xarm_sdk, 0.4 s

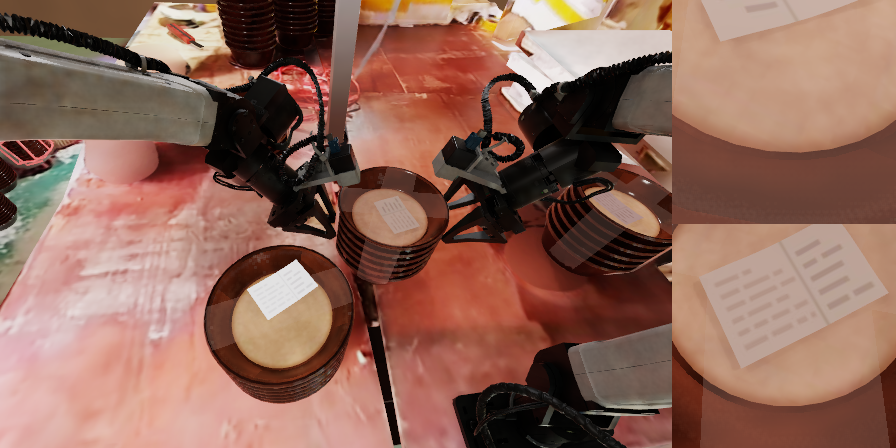R 250 -243 120, 10 65 -76, 98 -21 -5, 60. L 284 -70 87, -25 -70 -66, -97 22 14, 33. Camera -15 -14 465, 62 -14 -78, -13 -99 7
right.set_servo_cartesian([250.3, -243.2, 120.1, -176.2, -40.6, 75.6])
right.set_gripper_position(545)
left.set_servo_cartesian([283.9, -69.6, 87.5, 168.1, -47.3, -93.8])
left.set_gripper_position(300)

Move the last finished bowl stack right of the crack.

right.set_servo_cartesian([251.6, -289.0, 131.9, -179.7, -43.0, 79.6])
right.set_gripper_position(548)
left.set_servo_cartesian([275.9, -151.7, 109.0, 174.2, -53.2, -102.2])
left.set_gripper_position(290)
